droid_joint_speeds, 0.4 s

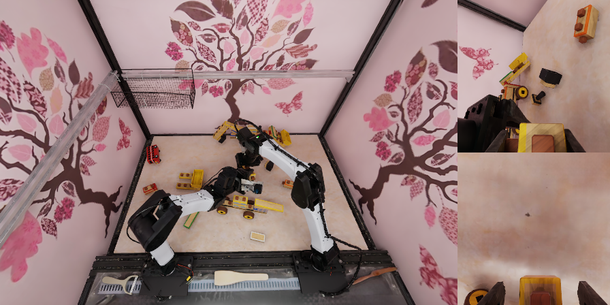R joints 34 129 121 -66 -1 22, 416 -28 123, 22 16 -96, 22 -97 -11, 59. L joints -44 96 49 27 6 67, 331 -50 164, 59 -73 -34, -52 -2 -85, 43. Camera -123 63 887, 63 -1 -77, -2 -100 0

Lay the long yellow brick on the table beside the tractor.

[0.00, -0.01, -0.02, 0.02, 0.00, 0.00, 0.40, 0.00, 0.00, 0.00, 0.00, 0.00, 0.00, 0.69]
